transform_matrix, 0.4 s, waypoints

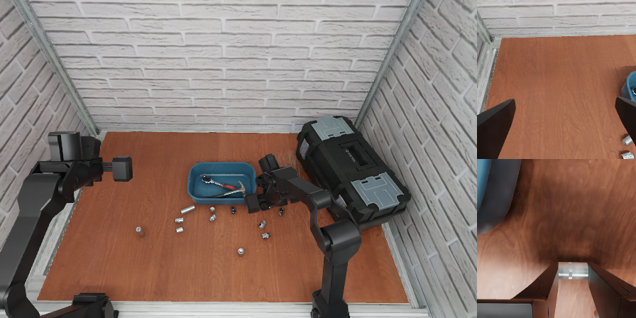R 369 -177 16, 19 5 -98, 27 -96 0, 20. L 351 303 281, 77 -1 -64, -1 -100 -1, 86. Camera -115 -58 883, 63 -1 -78, 0 -100 1
right matrix: 0.944 0.269 0.192 0.369 0.263 -0.963 0.054 -0.177 0.200 0.000 -0.980 0.016; gripper: 0.020
left matrix: 0.643 -0.012 0.766 0.351 -0.011 -1.000 -0.005 0.303 0.766 -0.005 -0.643 0.281; gripper: 0.086

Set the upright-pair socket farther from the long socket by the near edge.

right matrix: 0.943 0.270 0.192 0.345 0.265 -0.963 0.054 -0.183 0.200 0.000 -0.980 0.037; gripper: 0.000
left matrix: 0.643 -0.010 0.765 0.351 -0.011 -1.000 -0.004 0.304 0.765 -0.006 -0.643 0.281
